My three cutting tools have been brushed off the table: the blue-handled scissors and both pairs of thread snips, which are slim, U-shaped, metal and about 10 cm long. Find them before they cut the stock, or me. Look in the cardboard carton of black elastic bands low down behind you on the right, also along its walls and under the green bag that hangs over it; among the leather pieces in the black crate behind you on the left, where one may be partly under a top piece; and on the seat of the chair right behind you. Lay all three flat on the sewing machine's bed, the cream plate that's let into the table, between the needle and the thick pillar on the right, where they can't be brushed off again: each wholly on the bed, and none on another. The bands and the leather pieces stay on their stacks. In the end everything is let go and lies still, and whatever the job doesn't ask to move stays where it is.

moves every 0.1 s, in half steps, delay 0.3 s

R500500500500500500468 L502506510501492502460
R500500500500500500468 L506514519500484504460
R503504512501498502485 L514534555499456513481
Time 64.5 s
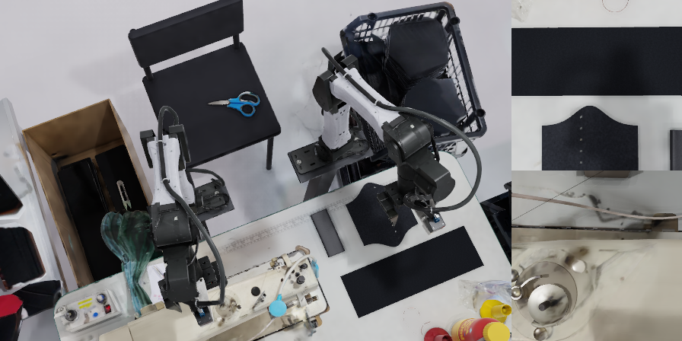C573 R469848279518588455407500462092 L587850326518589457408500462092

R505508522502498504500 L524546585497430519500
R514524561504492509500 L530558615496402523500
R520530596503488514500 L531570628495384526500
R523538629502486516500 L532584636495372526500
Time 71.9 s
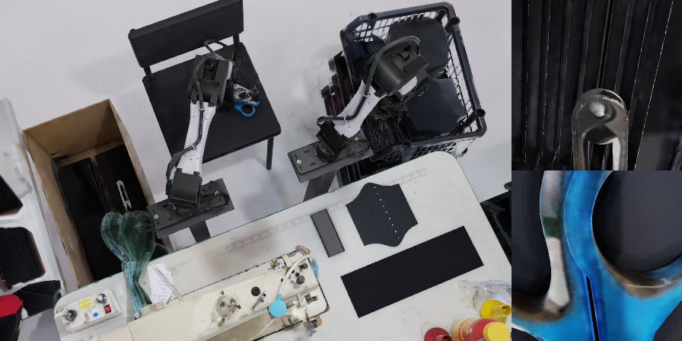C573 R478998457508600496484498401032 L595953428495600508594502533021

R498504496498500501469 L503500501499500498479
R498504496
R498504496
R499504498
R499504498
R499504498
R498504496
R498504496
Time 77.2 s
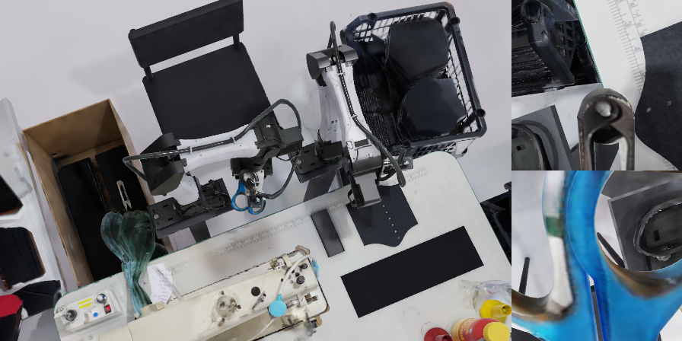C573 R492891354483598491402483507032 L576892367541589521506520402021

R419532360451586460490
R428558372448568467490
R447570377447554470490
R479568385450534473490
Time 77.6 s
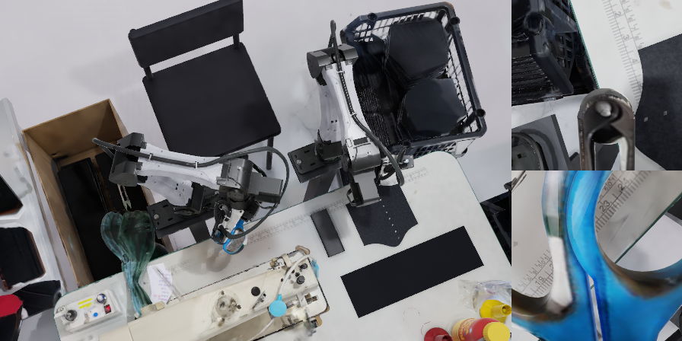C573 R485894330500598478419513557032 L577891367544588520506519402021

R497560393452518477490
R514544401455506480490
R517534409456498483490
R514526419461494488490
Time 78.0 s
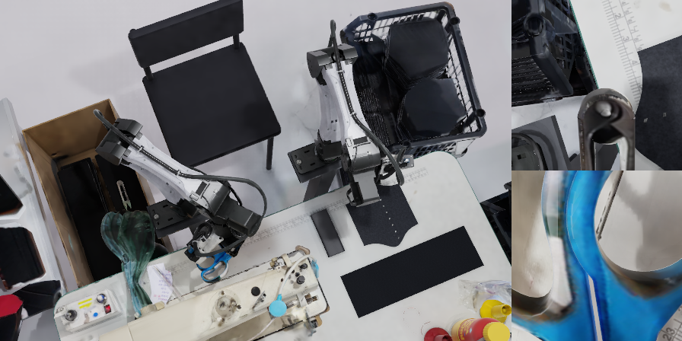C573 R484909308514586450445549568032 L577891367544588520507519402021

R510526429465492495490
R508524445476492499490
R510518455482492499490
R508514467489492500490
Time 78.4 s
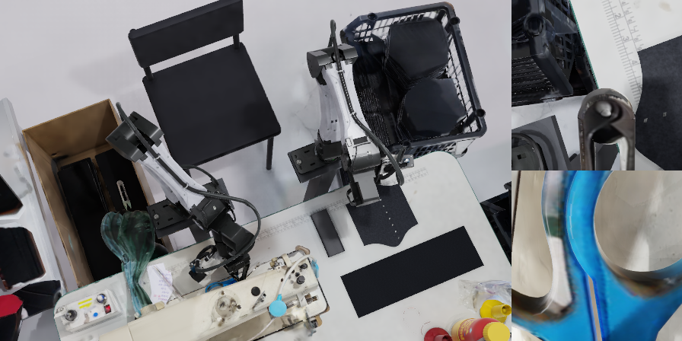C573 R488915294521573435452566558032 L577891367544588520507519402021

R509510475492494501490
R508502482493494499490
R504498488496496500490
R500496496
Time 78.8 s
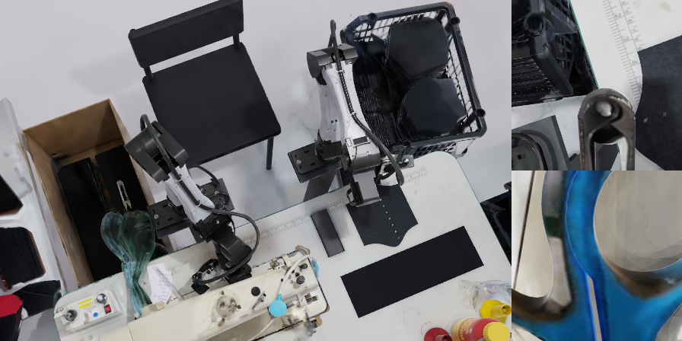C573 R489920288523569431451569553032 L577891367544588520506519402021

R500494500
R500494500
R500494500
R500494500
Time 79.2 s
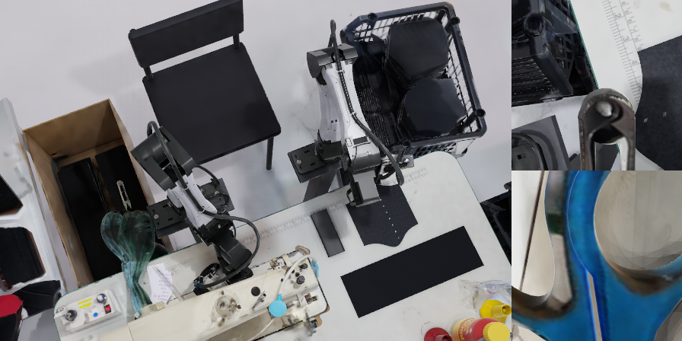C573 R490920286524568430451570551032 L577891367544588520506519402021

R500494500
R500494500
R500494500
R500498500500500500514
R500500500500500500514
R499496503500500500512
R500488504
R495478515
R494466522
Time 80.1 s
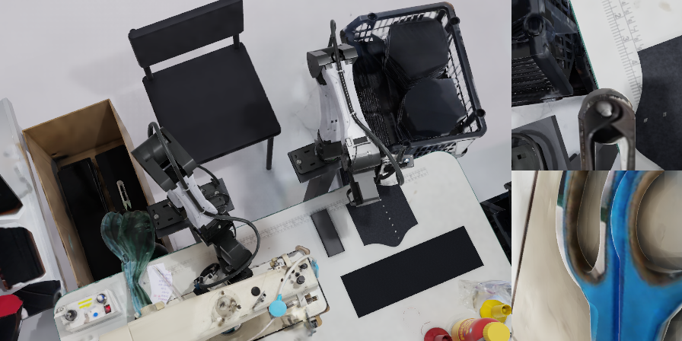C573 R490921286524568431450570552044 L577891367544588520506519402021

R486454534500504500500
R484444539499508503500
R472432537499518507500
R465420530497524510500
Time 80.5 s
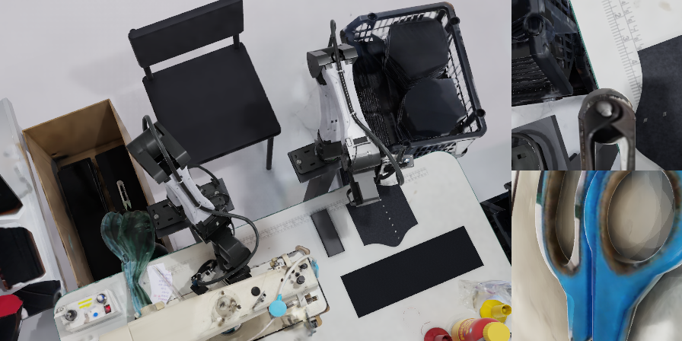C573 R485921294519576437444561557044 L577891367544588520506519402021

R451400522495532513500
R441390520491536515500
R435370509495544509500
R429360501498550501500
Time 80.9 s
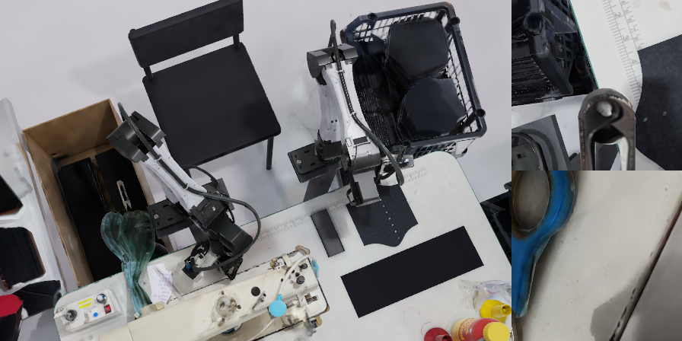C573 R476918305501585447438543566044 L577891367544588520506519402021

R433364491507560484500
R433382491515564474500
R432420504525564470500
R432454519532558472500
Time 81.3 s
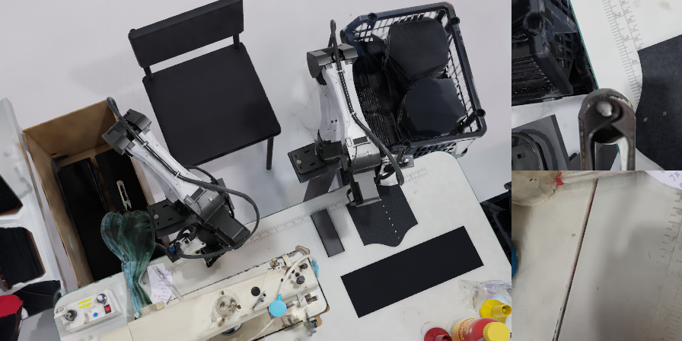C573 R461900310478588459453527584044 L577891367544588520506519402021

R429484531532552474500 L493500492502508499490
R422496536529550475500 L485502485504516498490
R415504539524548479500 L460506465507536497490
R406510541521544483500 L439510451511552495490
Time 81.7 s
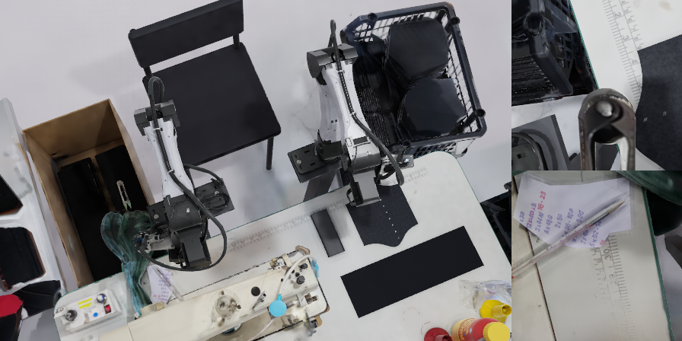C573 R445892314476597490497509600044 L576891367544588519505519402021

R395518550518542486500 L416514442511566491490
R385526556515540489500 L400516441511574489490
R378538567510536492500 L382518445512582487490
R377550580510534494500 L371518443511588485490
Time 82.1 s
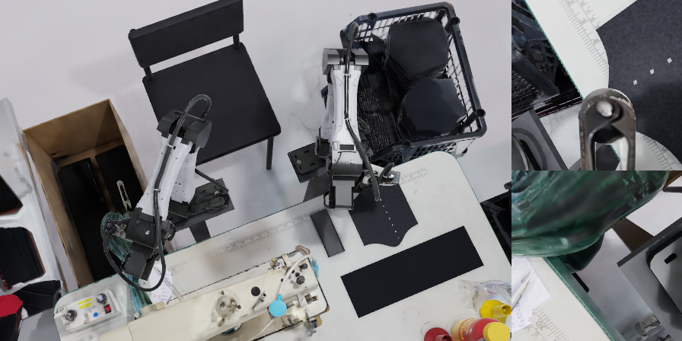C573 R426899325493598520538484591044 L563893358551586506466526410021

R383564595509530496500 L356520438509596485490
R391574603509528496500 L349522437508600484490
R406584608508524499500 L350522430514606481490
R417594608506524500500 L355522421517608478490
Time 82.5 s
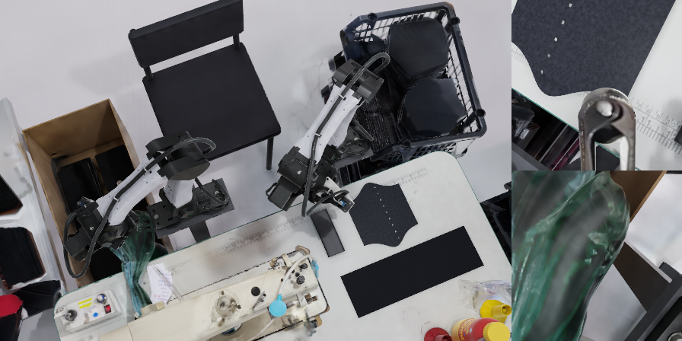C573 R408909336506597524559477578044 L543896350554583488431535437021

R428602603503522503500 L363520407520608475490
R435610600502524504500 L368520399523610471490
R446618589500522506500 L373524390526610470490
R451626581497524510500 L378526386528612467490
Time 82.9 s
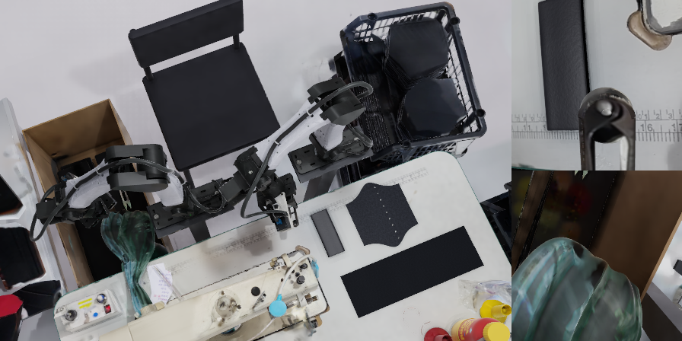C573 R391931356513597522574476562044 L513901336542583464409541491021

R458632567495522515500 L383534384528612467490
R463636556492522518500 L391540381528610467490
R474640547490520519500 L408550386529602471490
R484642541488520518500 L419556393528596473490
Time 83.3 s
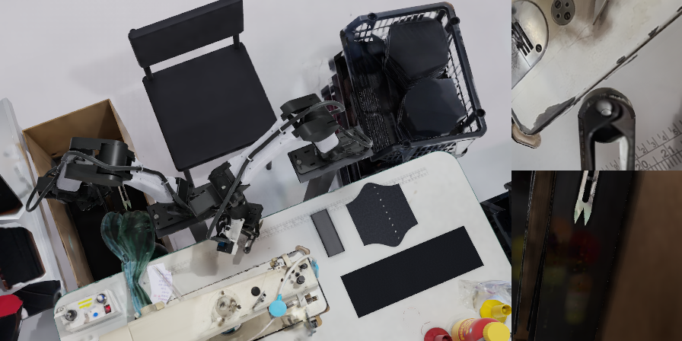C573 R386957369512598518584480550044 L489905318526584453423547542021

R490634539488518518500 L443560409524578479490
R491626536489514520500 L461564421520564485490
R488602529492508518500 L481564443515544489490
R483584522493504516500 L492562454510528494490
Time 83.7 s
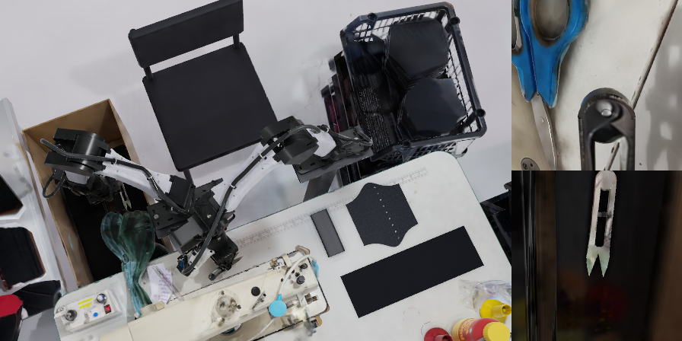C573 R387981376508599512590488541044 L476911303515587454450547573021

R475552517497502514500 L499556466507516497490
R466528516501500513500 L503550471504508500490
R462506513502500510500 L505538476
R460496514503500512500 L508532482
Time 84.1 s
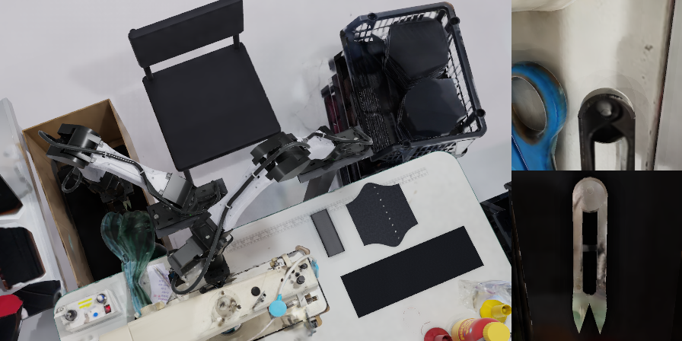C573 R391999378504600506593494536044 L473919296510589456466545583021

R462490513503500512500 L510530487
R467490514504500509500 L509528490
R469490513504500509500 L509526490
R469490513504500509500 L511524489
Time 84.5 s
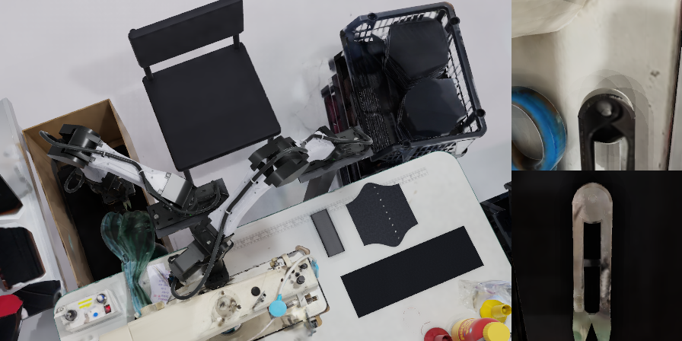C573 R390999378503600506593495537044 L473921294509589456468545583021

R472490511503500507500 L511524489
R476490510502500506500 L509524490
R481490508 L510522494
R485490506 L506514498
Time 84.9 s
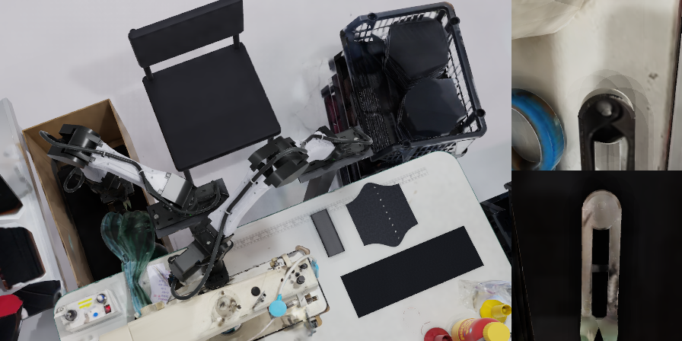C573 R389999379502600506593496537044 L473922294508589456467544583021

R489492505 L502506499
R489492505
R489492505
R491492504
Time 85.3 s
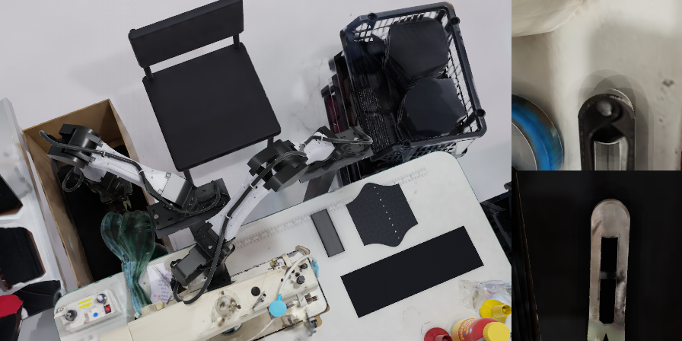C573 R388999379501600507593497537044 L474924293509590457467543584021

R493494503
hold
hold
hold
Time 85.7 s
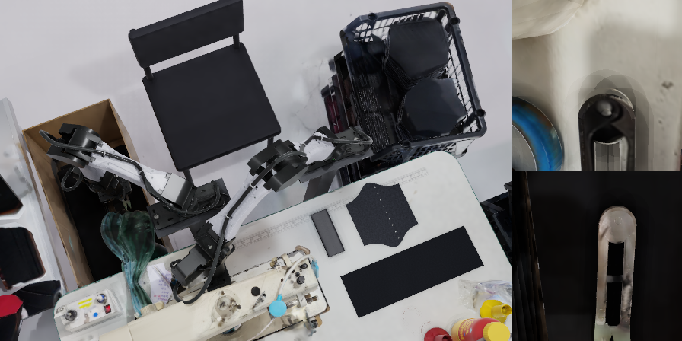C573 R387999380500600507593498537044 L474924292509590457467543584021

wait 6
R503514503500500500508 L500500500500500500514
R507528506500500500508 L499500498500500500514
R513550510 L500488504500500500512
R528574506 L499476509
R543580495496500491500 L496456523
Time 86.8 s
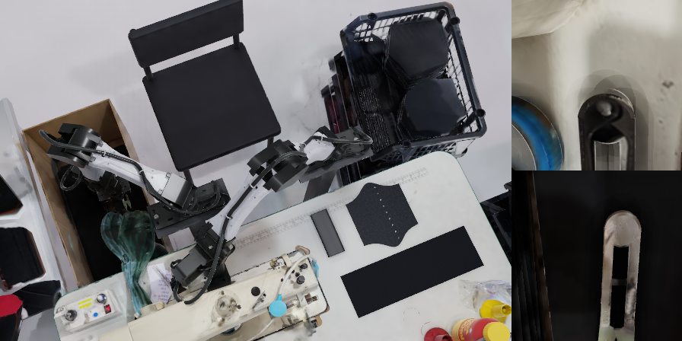C573 R384999382497600508593500536052 L474924292509590457467544584033

R546572486496500491500 L495436535
R533552486497500493500 L491422542
R528540489498500494500 L483412544493500509500
R528532489498500494500 L479420534491500510500
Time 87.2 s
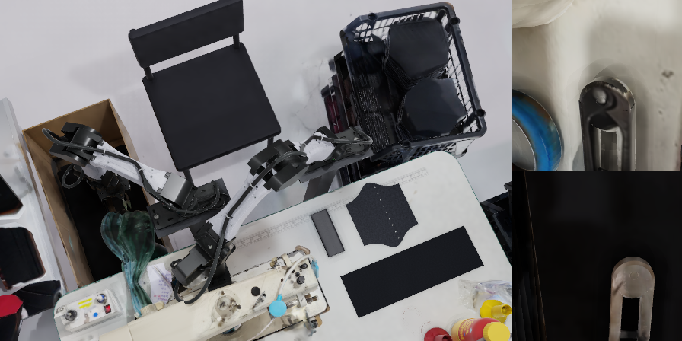C573 R385999383497600508593500536052 L477923295513591460469542585033

R533528485497500493500 L483438522491498510500
R534526484497500493500 L489458511492498507500
R533526486497500493500 L493464509494498507500
R533526486497500493500 L490460508494498507500
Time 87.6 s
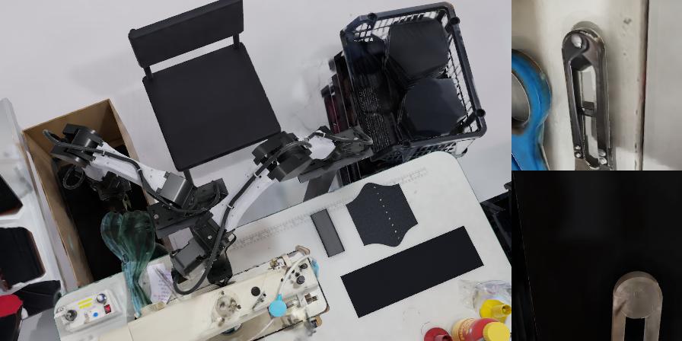C573 R384999384497600509593500536052 L475917299511591459469542585033

R534526484497500493500 L490458506492498507500
R531520485498500494500 L489462505494498507500
R519510492 L493474503495500504500
R509502496 L498490501
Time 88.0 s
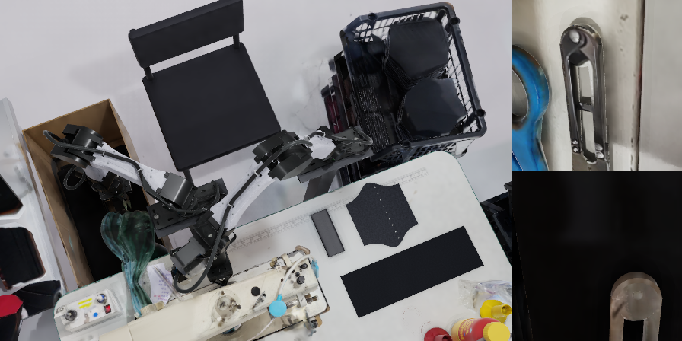C573 R387999383498600508593499536052 L475915300510590458467542584033

R509500496
R507500497
R506500498
hold
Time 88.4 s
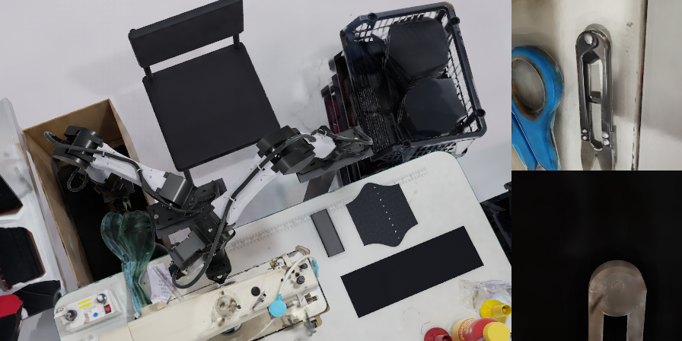C573 R387999382498600508593499536052 L474913300509590457467543584033

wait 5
R500504500500500500460
R500506500500500500460
R500506500499500498470
R502504499499500498480
R504504498499500498480
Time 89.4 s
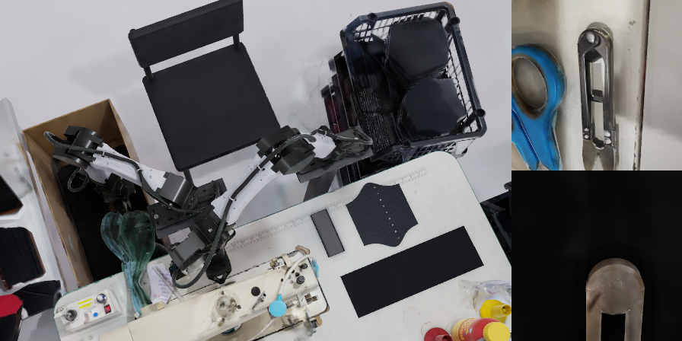C573 R387999382498600508593499536021 L474913300509590457467543584033

R504504498499500498480
R504504498
hold
hold
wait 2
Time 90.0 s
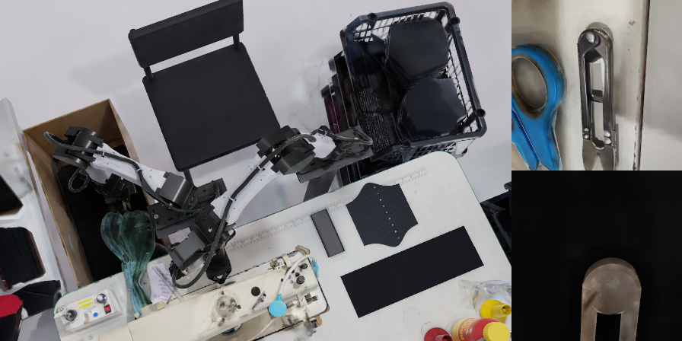C573 R388999382499600508593498536021 L474913300509590457467543584033

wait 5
R498492501 L507494508500498500500
R500484500 L513490516500496500500
R497456499500496500490 L542476543501488502500
R491430499500492500490 L569466569499480503500
R471394499502478499490 L603464592499470503500
R442370506505466502490 L619468600498462505500
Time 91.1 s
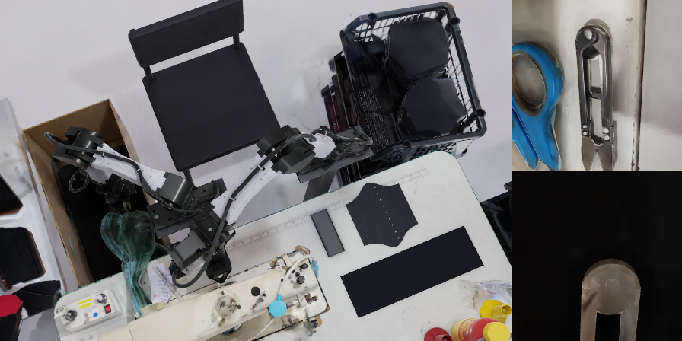C573 R390999381502600506593496537021 L477910304510590458466543583033

R427358506507448506490 L638482599497456503500
R425354501509434505490 L646490594495454504500
R443356493510424503490 L654498586494454502500
R459360489509418501490 L659500582494454502500
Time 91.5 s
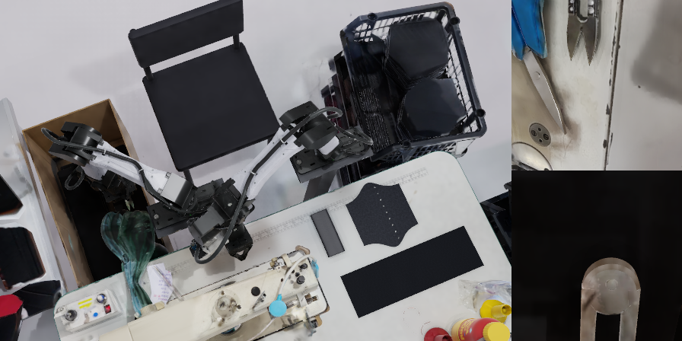C573 R389998380506600505587493548021 L493903318514590458455543578033

R471360486509412501490 L666502573496450502500
R479360485509408501490 L669504565496448502500
R488356475509400501490 L668506552499442498500
R495354466510396503490 L667506544505440496500
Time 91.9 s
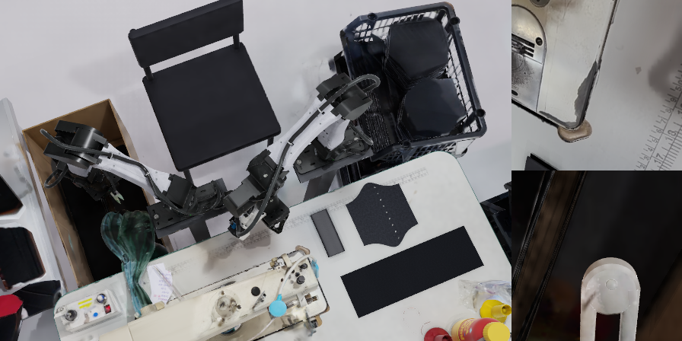C573 R384977377507600507563490577021 L517900333520589459440544566033

R506352450512388502490 L650508529508440494500
R514350440512384502490 L633510523510446494500
R525352425512380502490 L592516519513464495500
R533354417510378504490 L563518517516478496500
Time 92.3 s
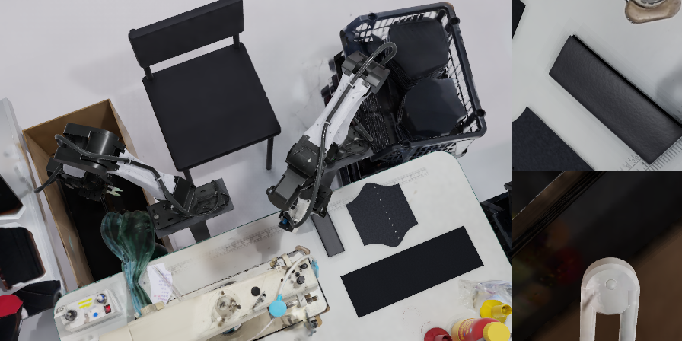C573 R385954371505599511517488598021 L545897339532589466420544541033

R545362408510376504490 L532520515514490497500
R552370405509378507490 L516520513512496497500
R564380403507378508490 L507520512511498500500
R573386403506380508490 L507520512511498500500
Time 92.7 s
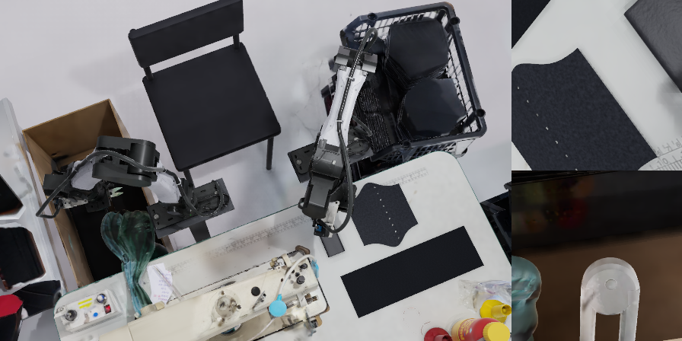C573 R393930356500599515456486589021 L557896340538589474415545527033

R584396405504382509490 L507520512509496501500
R589400407500384511490 L507520512509496501500
R589404412495386515490 L505520511509498501500
R593406415487388516490 L502516510507500501500
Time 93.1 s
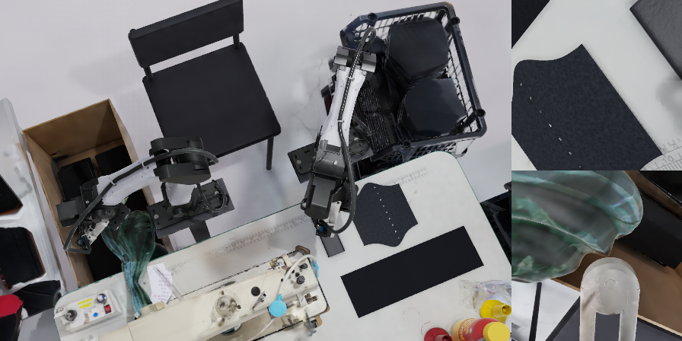C573 R408911340491599515410486541021 L557896340539589475415545528033

R598420428484396513490 L499510507
R602430437480404510490 L499504503
R604446447479412506490
R603454456477418503490
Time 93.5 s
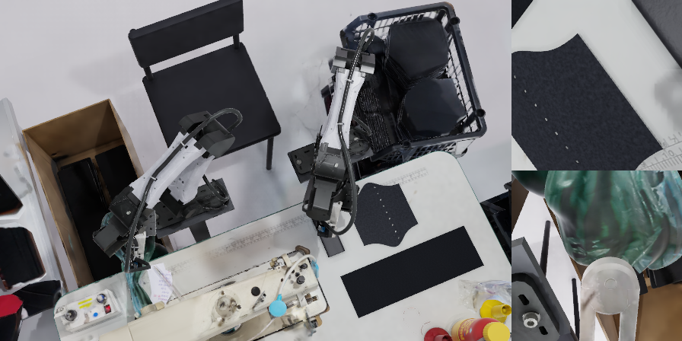C573 R427897327482598505404484477021 L558898341539589478415544529033

R603466466476428499490
R603474473475432497490
R606488478475436497490
R606498480474438495490
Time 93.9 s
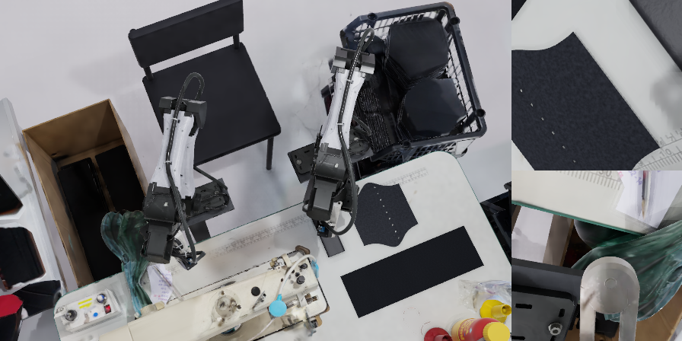C573 R445891320483598488432480429021 L558898341538590478415543529033

R612524482471440497490
R615550490471438499490
R611580496469440504490
R608596495467440505490
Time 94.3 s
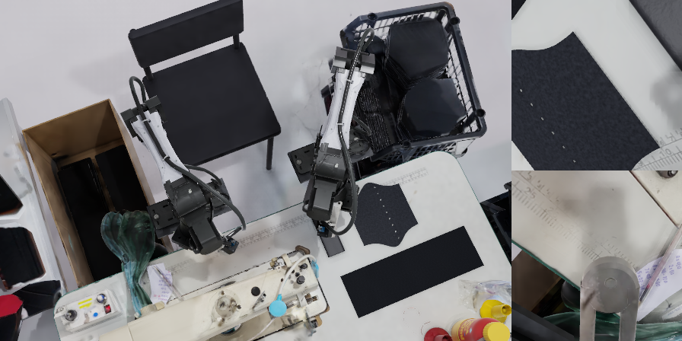C573 R465890317495595470471470409021 L558898341538590478415543529033

R593598490464442502490
R582590484461442501490
R561572475463448500490
R549560471467452503490
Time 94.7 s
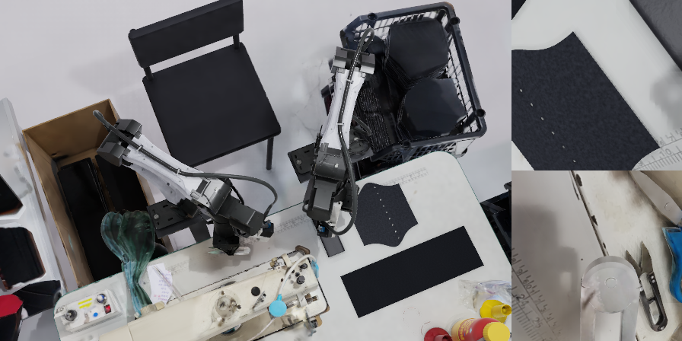C573 R488906315513589455505454411021 L558898341538590478415543529033

R527552472475464508490
R515548474483474511490
R504540479491486510490
R502534484496490506490
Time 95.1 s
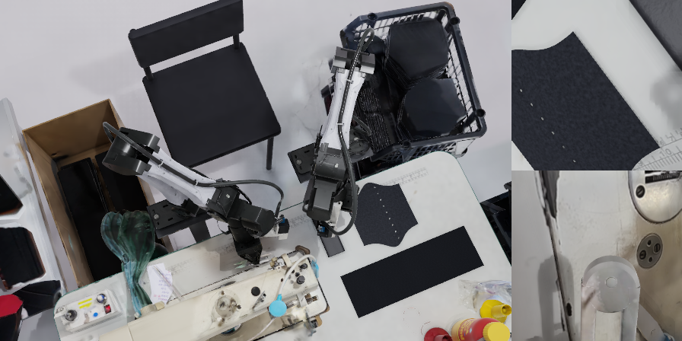C573 R501917309530578445524438426021 L558898341538590478415543529033

R501524491499494503490
R499516498
R499508503
R500504504
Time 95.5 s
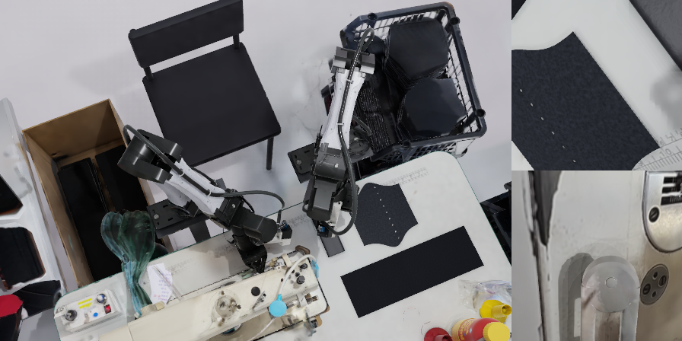C573 R502922306529577443529436429021 L558898341538590478415543529033

R500502504
R500502504
R500502504
hold
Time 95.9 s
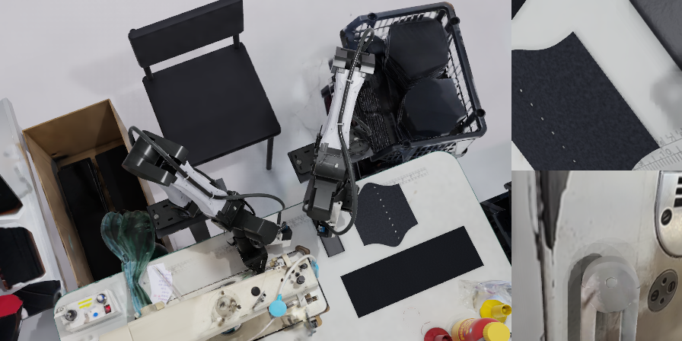C573 R502923306528578444531437429021 L558898341538590478415543529033

hold
hold
hold
hold
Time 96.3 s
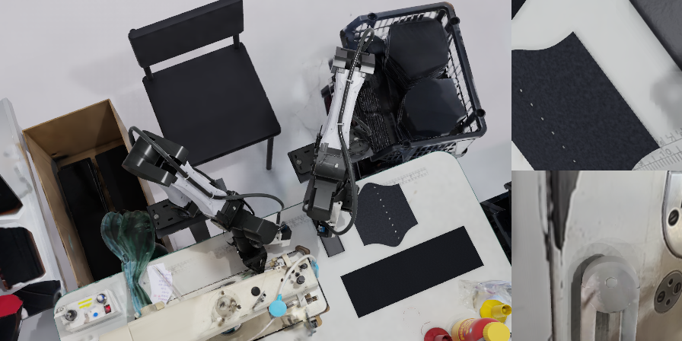C573 R501923306529577444531437429021 L558898341538590478415543529033

hold
hold
hold
hold
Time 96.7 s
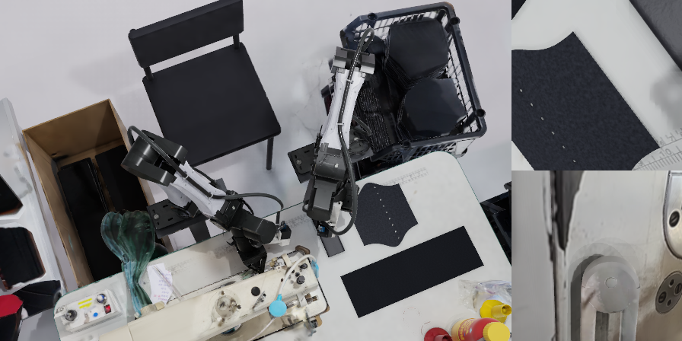C573 R501923306530577444530437429021 L558898341538590478415543529033

R499500498500500500514
R499502498499500503514
R498498501499500503512
R496496506
R492482512
R488468518
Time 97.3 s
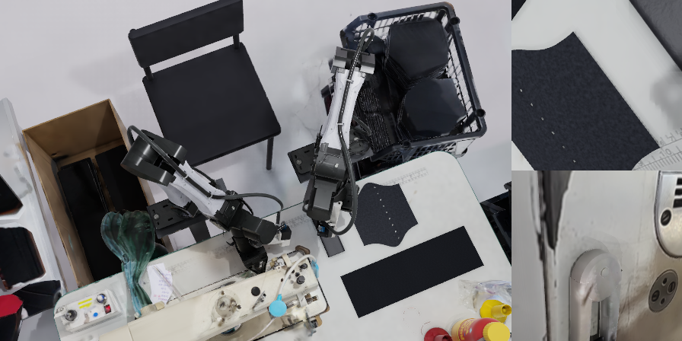C573 R502923306530577444530436429033 L558898341538590478415543529033

R477450518499506507500
R467438514497512510500
R452420500492518512500
R442408491488522513500
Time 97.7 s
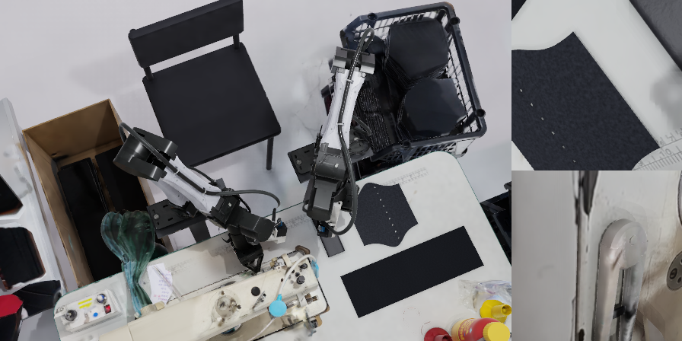C573 R494921311523581447536442427034 L558898341538590478415543529033

R470410495487514501500
R502416499488506487500
R521430515492496475500
R527440528497490471500
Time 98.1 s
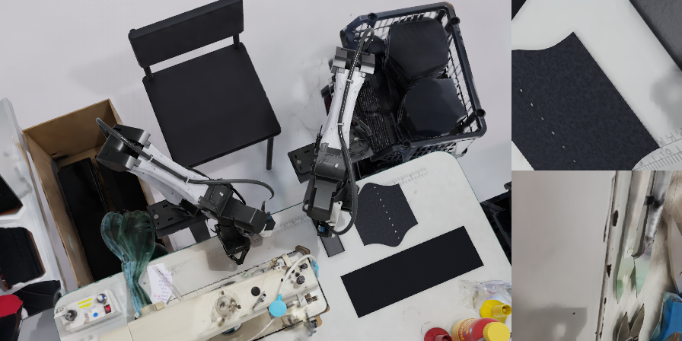C573 R485911312512583445537445425034 L558898341538590478415543529033

R521446526498492475500
R519448520500494478500
R515460511500498485500
R513472505501500491500
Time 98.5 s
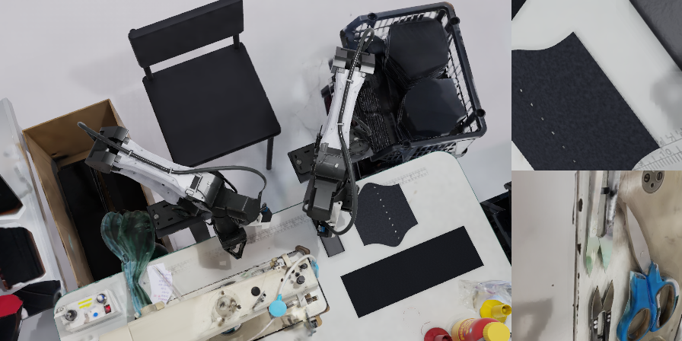C573 R487902316525578443533438429034 L558898341538590478415543529033

R510480504
R510480503
R510482503
R510480503
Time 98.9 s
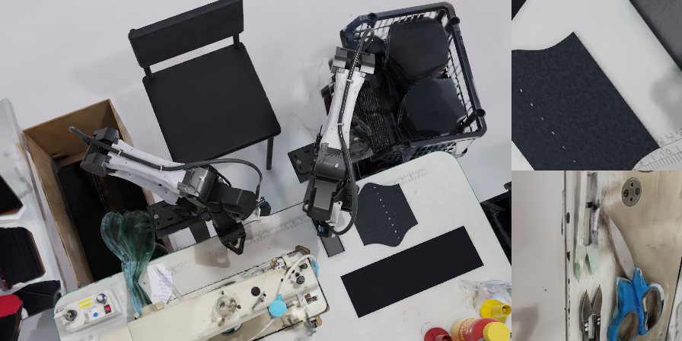C573 R487901317528577443531437429034 L558898341538590478415543529033

R507486501
R504494500
hold
hold
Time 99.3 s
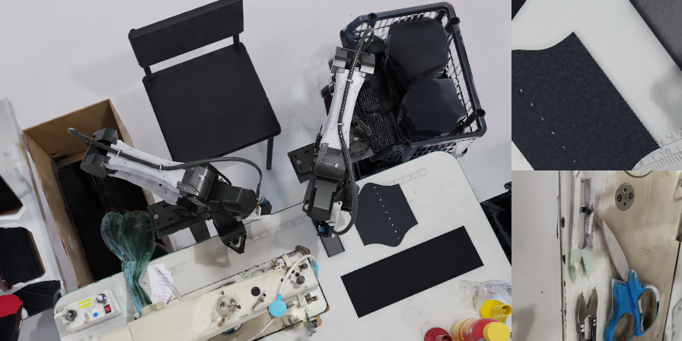C573 R488898317530577443530436429034 L558898341538590478415543529033

hold
hold
hold
hold
